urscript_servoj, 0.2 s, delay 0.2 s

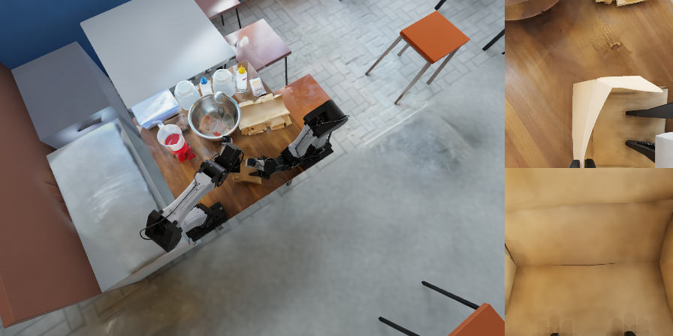R joints 89 91 17 30 27 23, 83 0 16, 46 63 -62, 81 -59 0, 41. L joints -68 63 49 -47 -11 -32, 131 74 148, 35 -36 -87, -57 -81 10, 5. Camera -205 188 1128, 25 -17 -95, -55 -84 0
servoj([1.5500, 1.5922, 0.2975, 0.5203, 0.4699, 0.4057]) # right
rq_move(145) # right
servoj([-1.1862, 1.1057, 0.8502, -0.8271, -0.1885, -0.5537]) # left
rq_move(242) # left

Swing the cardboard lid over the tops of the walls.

servoj([1.5481, 1.5910, 0.2959, 0.4890, 0.4636, 0.4144]) # right
rq_move(146) # right
servoj([-1.1937, 1.1069, 0.8674, -0.8332, -0.1828, -0.5517]) # left
rq_move(255) # left
